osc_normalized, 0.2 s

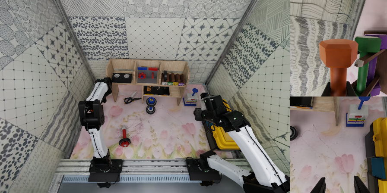R 238 -255 275, 61 0 -79, 1 -100 1, 42. L 391 449 165, -4 74 -67, 20 -65 -73, 20. Camera -122 72 881, 62 -1 -78, 0 -100 1

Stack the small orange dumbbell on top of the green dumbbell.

[0.000, 0.000, 0.000, 0.000, 0.000, 0.000, 0.05, 0.014, -0.019, -0.028, 0.099, 0.040, -0.006, 1.00]
